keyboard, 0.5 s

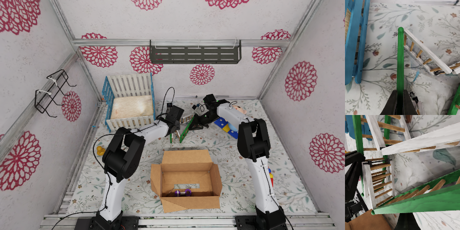R 95 750 521, -71 71 -6, 68 69 25, 0. L -23 733 547, -4 74 68, 100 0 5, 9. Camera 803, -1 77 64, 100 1 0

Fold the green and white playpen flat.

R> a4 j1 L> x9
